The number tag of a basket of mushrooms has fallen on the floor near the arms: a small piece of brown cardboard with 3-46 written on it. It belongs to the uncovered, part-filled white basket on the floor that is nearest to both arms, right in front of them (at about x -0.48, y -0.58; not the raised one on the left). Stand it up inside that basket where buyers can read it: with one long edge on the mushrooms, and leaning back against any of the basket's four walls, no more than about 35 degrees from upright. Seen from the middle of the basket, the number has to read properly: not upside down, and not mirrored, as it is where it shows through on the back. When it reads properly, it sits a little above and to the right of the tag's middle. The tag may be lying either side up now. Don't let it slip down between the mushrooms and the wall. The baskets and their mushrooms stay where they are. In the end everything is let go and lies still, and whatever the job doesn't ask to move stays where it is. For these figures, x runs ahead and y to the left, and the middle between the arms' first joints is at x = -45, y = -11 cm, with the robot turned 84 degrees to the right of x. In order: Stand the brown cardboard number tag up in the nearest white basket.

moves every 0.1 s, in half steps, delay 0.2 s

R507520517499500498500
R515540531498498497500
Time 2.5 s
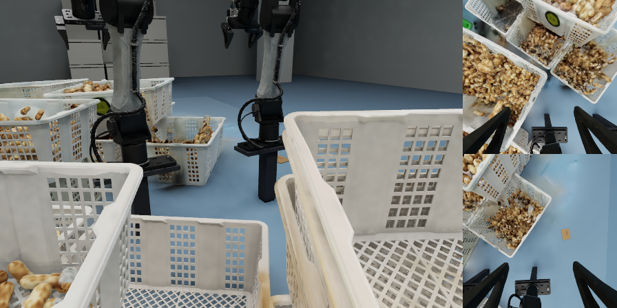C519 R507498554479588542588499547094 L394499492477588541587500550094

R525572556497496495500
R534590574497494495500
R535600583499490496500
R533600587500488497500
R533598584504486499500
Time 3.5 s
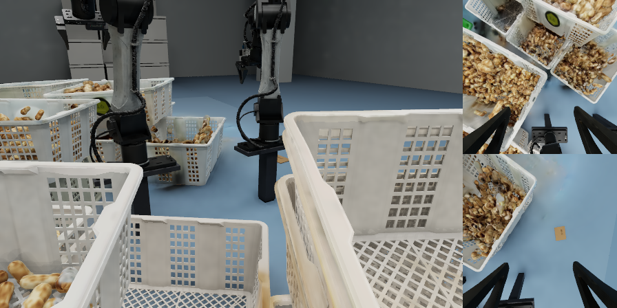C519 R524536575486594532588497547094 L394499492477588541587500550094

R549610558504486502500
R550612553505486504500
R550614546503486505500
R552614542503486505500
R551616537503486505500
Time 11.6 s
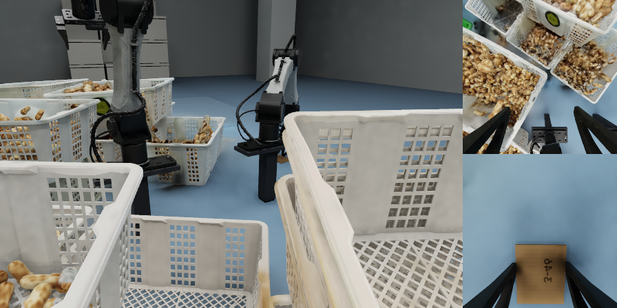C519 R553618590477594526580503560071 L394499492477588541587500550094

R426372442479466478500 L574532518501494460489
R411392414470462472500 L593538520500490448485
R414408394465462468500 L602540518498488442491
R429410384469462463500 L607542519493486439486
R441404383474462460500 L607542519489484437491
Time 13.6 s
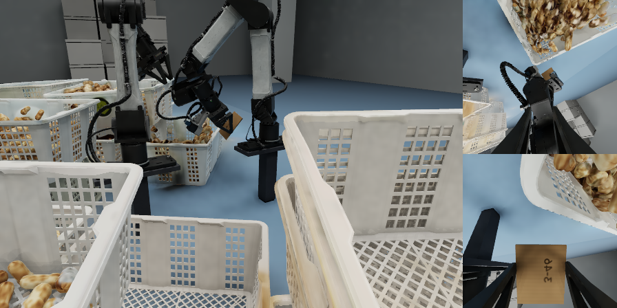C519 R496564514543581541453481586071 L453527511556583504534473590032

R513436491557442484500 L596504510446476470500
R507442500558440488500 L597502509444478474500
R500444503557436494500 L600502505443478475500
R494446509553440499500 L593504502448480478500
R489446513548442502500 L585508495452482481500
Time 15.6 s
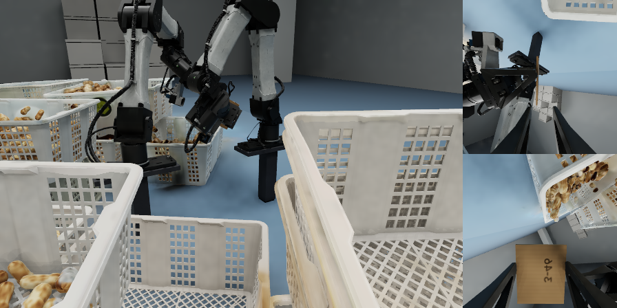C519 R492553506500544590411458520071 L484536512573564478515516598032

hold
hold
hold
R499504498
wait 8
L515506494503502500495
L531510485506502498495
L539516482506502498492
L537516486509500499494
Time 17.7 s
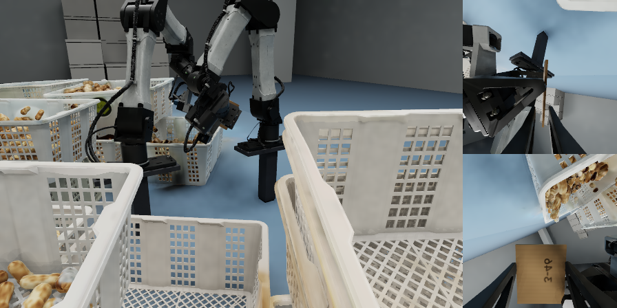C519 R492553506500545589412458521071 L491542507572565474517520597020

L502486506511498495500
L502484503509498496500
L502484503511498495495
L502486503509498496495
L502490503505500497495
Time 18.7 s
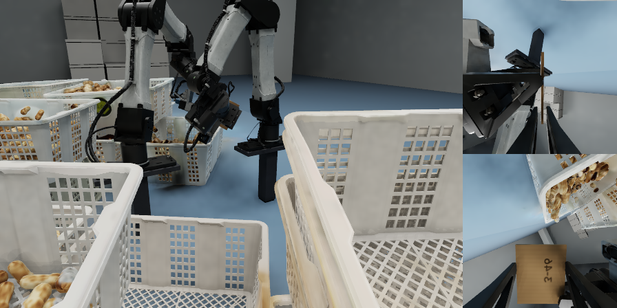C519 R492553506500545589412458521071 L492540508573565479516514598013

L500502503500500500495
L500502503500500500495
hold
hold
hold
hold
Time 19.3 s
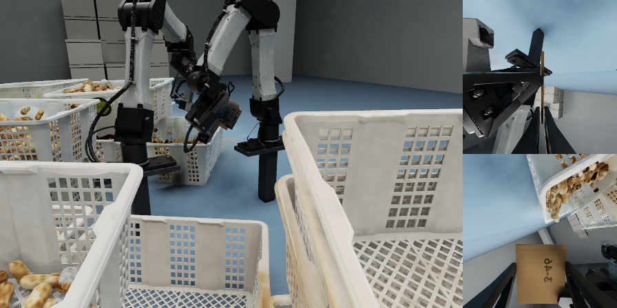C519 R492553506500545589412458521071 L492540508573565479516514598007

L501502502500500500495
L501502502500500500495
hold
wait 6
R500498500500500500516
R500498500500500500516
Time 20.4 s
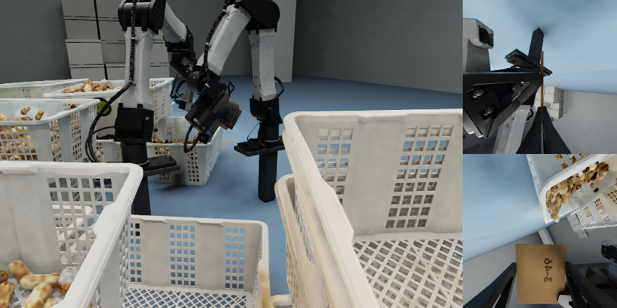C519 R492553506500545589412458521071 L492540508573565479516514598002

R500500500500500500510
L500500500500500500505
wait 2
R506486481498502501508
R515472462497506502508
R516472467497506502500
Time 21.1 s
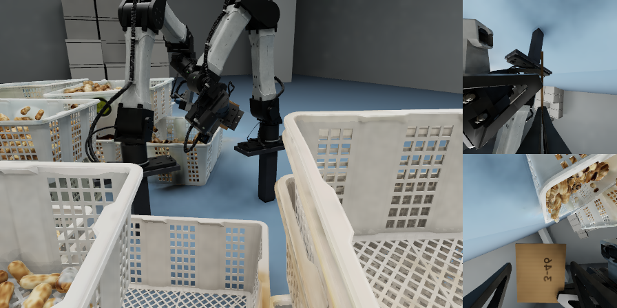C519 R492553506501546589412458522090 L492540508573565479516514598002

R519478482500506500500
R520486500503508498500
R514488502503504498500
R511488502
R508490501
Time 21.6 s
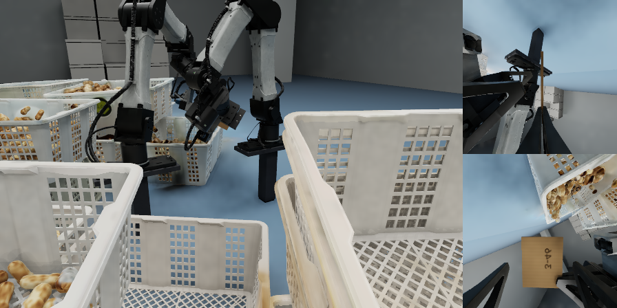C519 R493551501501548588413458524094 L492540508573565479516514598002

R508490501
R504494499
R502496499
hold
hold
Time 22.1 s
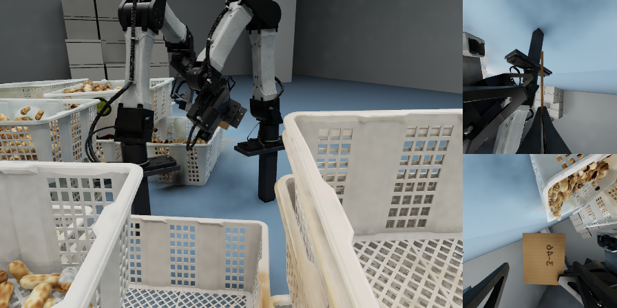C519 R494550502503547588412458525094 L492540508573565479516514598002

hold
hold
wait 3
L490500510506500515500
L479500522512500531500
L459500529521500549500
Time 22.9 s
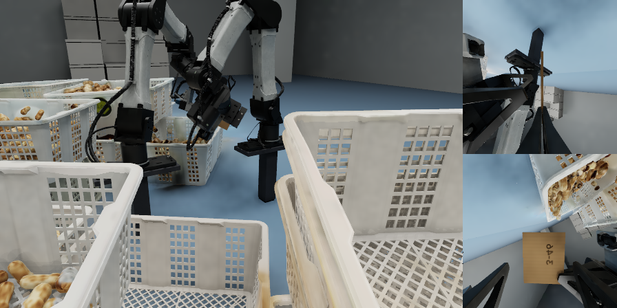C519 R494550502502547588413458525094 L492540508573565479516513598002

L441506528522500565500
L417514511523498577500
L397516500525496583500
L377520490526494585500
L363516487531492584500
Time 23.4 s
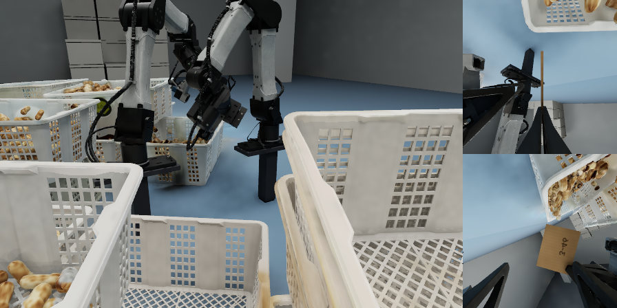C519 R494550502502547588413458525094 L485541515551586490514504599002

L353534490531492584500
L348552501532490586500
L354566526534490582500
L359568544537490579500
L375554555537492569500
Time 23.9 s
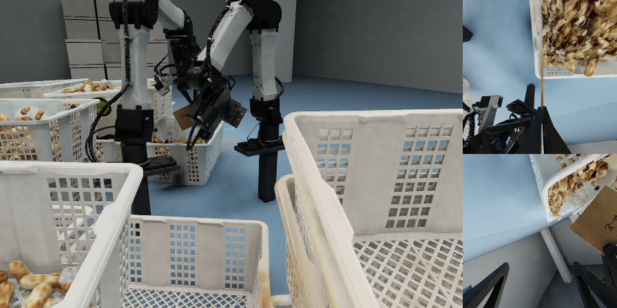C519 R494550502502547588413458525094 L464548511511599502512496599002

L389542558537492562500
L418520547530494545500
L440506533522498534500
L456498521515498524500
L462500512510500520500
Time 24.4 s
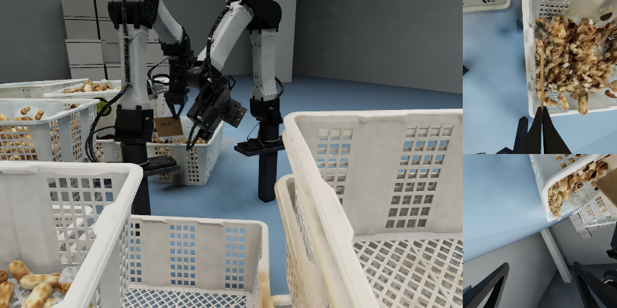C519 R494550502502547588413458525094 L451557518485598517510485598002

L465502506507500520500
L464502504504500519500
L470498502504498517500
L476496505505498514500
L484496502503500510500
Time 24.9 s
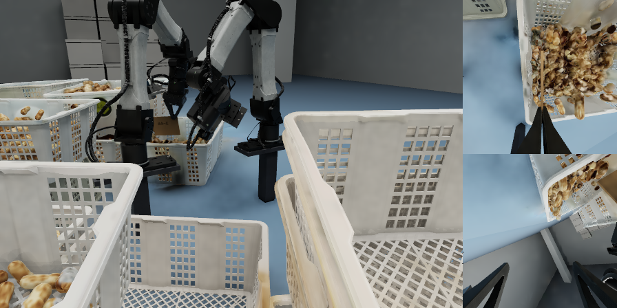C519 R494550502502547588413458525094 L448557519481596519511483598002

L491496501
L497496500
hold
hold
hold
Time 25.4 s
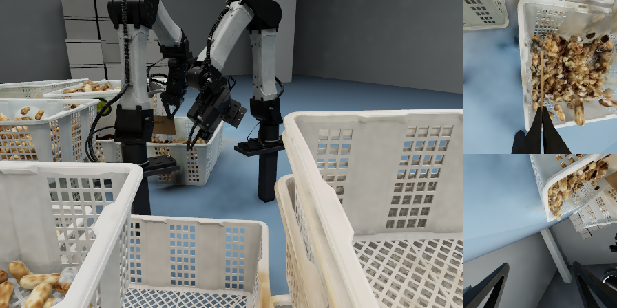C519 R494550502502547588413458525094 L446557519476595520512482598002

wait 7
L497526500
L494552502
L492580503
L494596512
L494606516
L497610517
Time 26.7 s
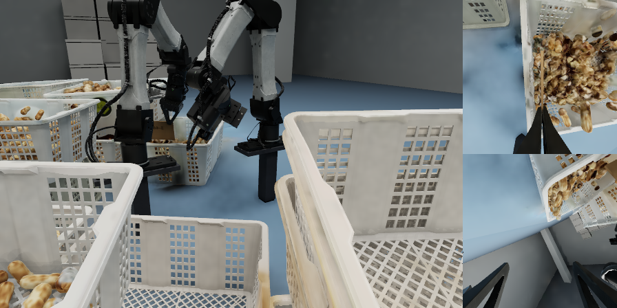C519 R494550502502547588413458525094 L445565518476595520512482598002

L501586519
L502564520
L501546519
L501540512
L498540504
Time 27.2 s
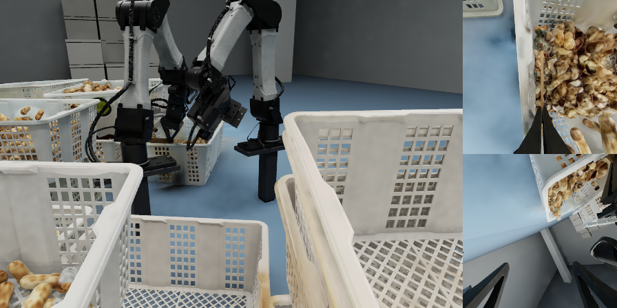C519 R494550502502547588413458525094 L445578519476595521512481597002

L497542500
L496538498
L498532497494498499500
L498528497494498499500
L497526495494498499500
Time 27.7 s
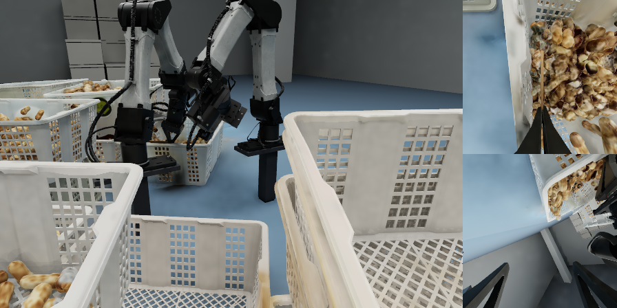C519 R494550502502547588413458525094 L445581520476594523512479597002

L497526495494498499500
L495526493493498500500
L497522495494500499500
L498512497
L502504499
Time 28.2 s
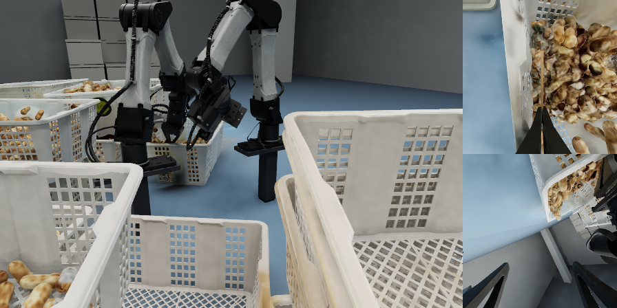C519 R494550502502547588413458525094 L445584519476595521511481598002

hold
hold
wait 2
L502500499497500500514
L502500499497500500511
L500484500499500498507
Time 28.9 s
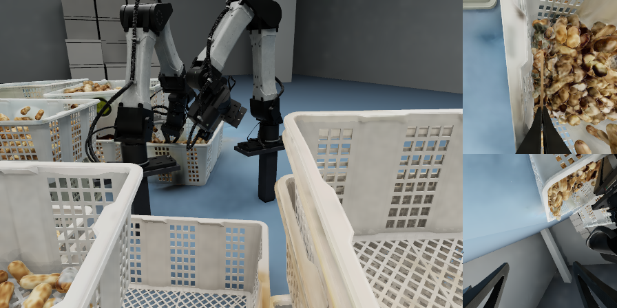C519 R494550502502547588413458525094 L445584519476595521511481598006

L502470499
L502454499
L502440499
L501408502498500501505
L500382507501500502505
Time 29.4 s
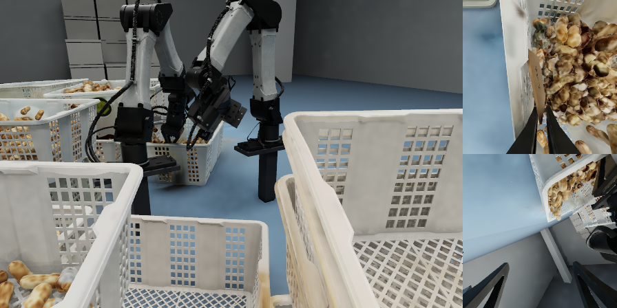C519 R494550502502547588413458525094 L445583519477595519511483598013

L504364529504500499540
L505360541504500499540
L505372541501500502540
L503386532497500502539
L500424510494500502528
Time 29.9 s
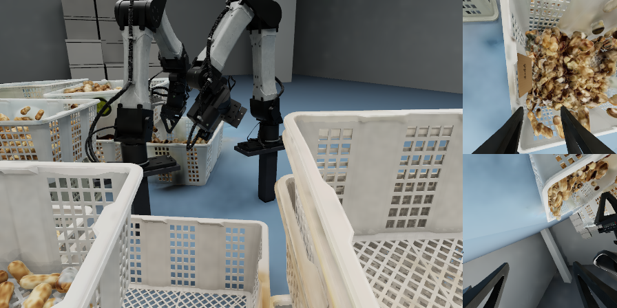C519 R494550502502547588413458525094 L446564527477595523511479597066

L497460492492500503510
L493488480490500503500
L496490483492500503500
L499488491
L498488494
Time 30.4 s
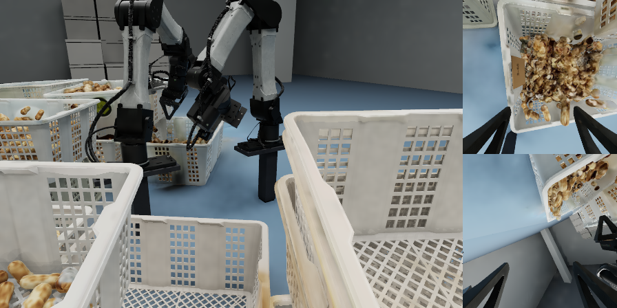C519 R494550502502547588413458525094 L446556529477595522511480597093

L499488498
L501488504
L502490506
L501492504
hold
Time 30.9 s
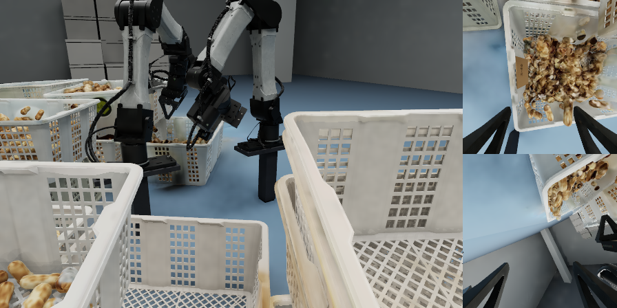C519 R494550502502547588413458525094 L446555528477595520511482598093

hold
hold
hold
hold
hold
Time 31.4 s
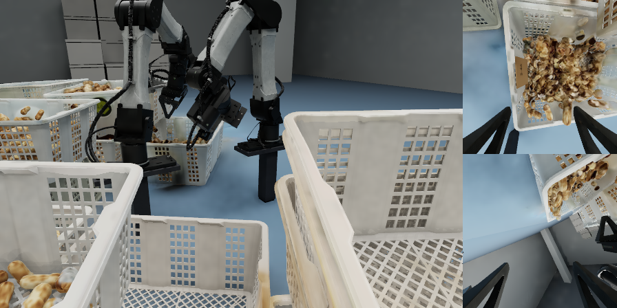C519 R494550502502547588413458525094 L446554528477595520511483598093

hold
hold
hold
hold
hold
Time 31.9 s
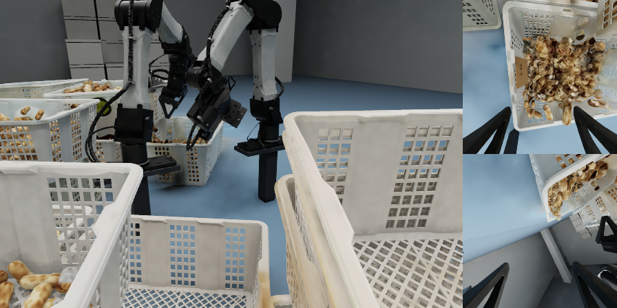C519 R494550502502547588413458525094 L446554528477595520511482598093

hold
hold
hold
hold
hold
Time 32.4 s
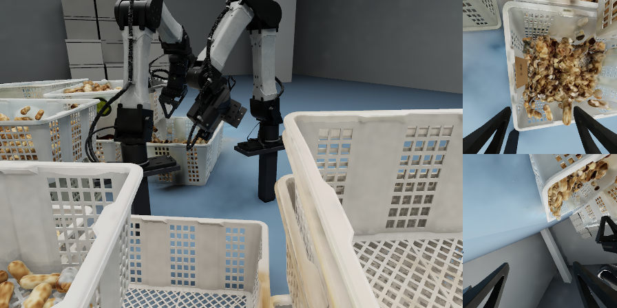C519 R494550502502547588413458525094 L446554528477595520511482598093

done
